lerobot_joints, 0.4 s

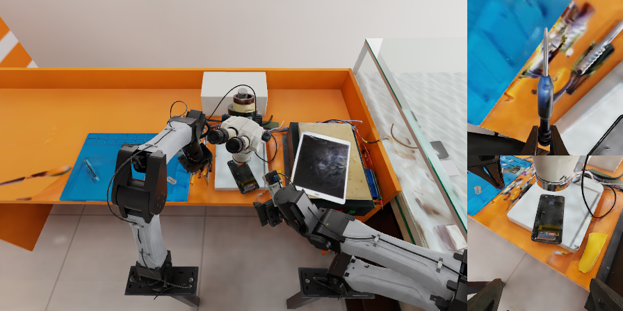R joints 54 54 30 -18 19 15, 212 -59 133, 67 39 -63, 50 -86 1, 89. L joints -12 110 82 -59 4 -50, 357 169 63, 4 -8 -100, 61 -79 9, 13. Camera -121 39 841, 57 1 -82, 1 -100 -1
{"right_j1.pos": 54.3, "right_j2.pos": 53.6, "right_j3.pos": 30.0, "right_j4.pos": -17.9, "right_j5.pos": 18.6, "right_j6.pos": 15.1, "right_grip.pos": 96, "left_j1.pos": -12.4, "left_j2.pos": 109.9, "left_j3.pos": 81.9, "left_j4.pos": -58.8, "left_j5.pos": 4.0, "left_j6.pos": -49.9, "left_grip.pos": 14}

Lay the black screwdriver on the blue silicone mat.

{"right_j1.pos": 54.3, "right_j2.pos": 53.6, "right_j3.pos": 30.0, "right_j4.pos": -17.9, "right_j5.pos": 18.6, "right_j6.pos": 15.1, "right_grip.pos": 97, "left_j1.pos": -3.7, "left_j2.pos": 103.5, "left_j3.pos": 79.3, "left_j4.pos": -61.7, "left_j5.pos": 2.3, "left_j6.pos": -37.3, "left_grip.pos": 0}
